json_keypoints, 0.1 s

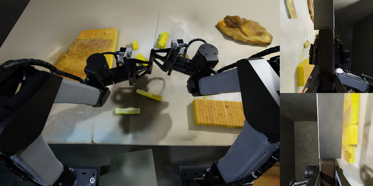R 430 -57 157, 42 91 0, 1 0 -100, 27. L 376 -37 156, 31 -95 0, 0 0 100, 24. Camera 64 -7 557, 45 1 -89, 0 -100 -1
{"right": {"points": [379.0, -165.7, 156.4, 429.5, -56.9, 180.2, 429.8, -56.9, 133.1]}, "left": {"points": [338.8, 77.3, 155.6, 375.7, -36.7, 178.1, 375.8, -36.9, 134.2]}}

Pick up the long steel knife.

{"right": {"points": [379.1, -165.8, 155.2, 429.4, -57.0, 191.5, 429.9, -56.9, 119.8]}, "left": {"points": [337.8, 77.3, 157.1, 374.6, -36.8, 168.1, 374.9, -36.9, 148.1]}}
